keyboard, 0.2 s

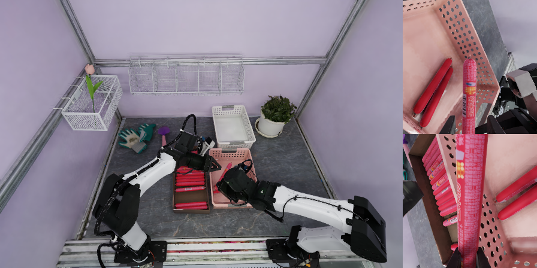R 76 747 334, -48 73 49, 69 66 -31, 16. L 65 709 399, 84 54 3, 50 -75 -44, 32. Camera 870, 0 77 64, 100 0 0

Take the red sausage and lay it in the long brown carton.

R> r1 x6 L> a1 s1
